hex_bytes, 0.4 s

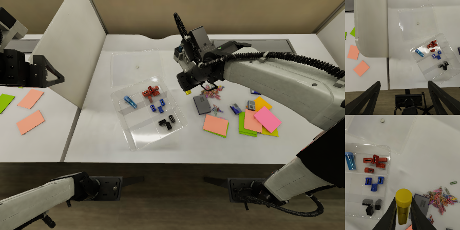R 45 428 340, -28 87 41, 84 2 54, 25. L -340 257 222, 3 89 46, 100 -1 -4, 94. Camera 554, -1 91 41, 100 1 0

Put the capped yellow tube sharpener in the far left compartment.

8FA5E58A488F8996FFD9E800800800800800800000
